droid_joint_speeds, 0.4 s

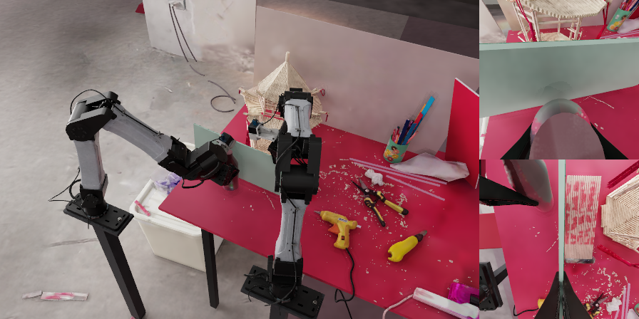R joints 20 102 91 -74 -13 -66, 313 -157 165, 0 24 -97, 100 -6 -1, 5. L joints -64 98 52 -2 -36 -36, 274 -15 105, 78 -22 -59, -25 -97 4, 55. Camera -521 -435 1062, 63 30 -71, 43 -90 0

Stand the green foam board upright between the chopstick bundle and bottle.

[0.00, 0.00, 0.00, 0.00, 0.00, 0.00, 1.00, 0.00, 0.01, 0.01, -0.01, 0.00, -0.01, 0.56]
